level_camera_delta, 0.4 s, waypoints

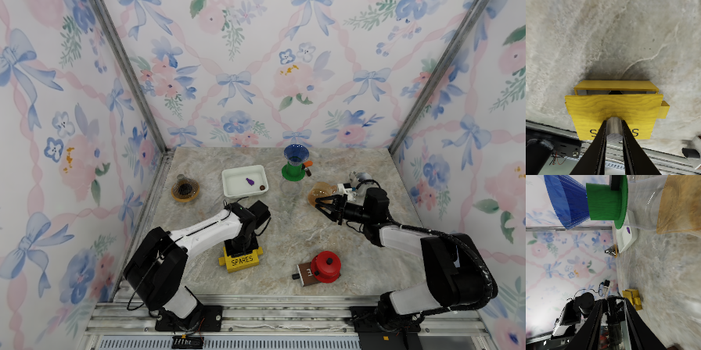R 205 722 451, -89 20 42, 17 98 -10, 30. L -71 816 312, -8 100 1, 96 7 28, 18. Camera 879, 1 78 63, 100 -1 0

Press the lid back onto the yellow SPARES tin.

R499500500500500498501 L501502499501500492482
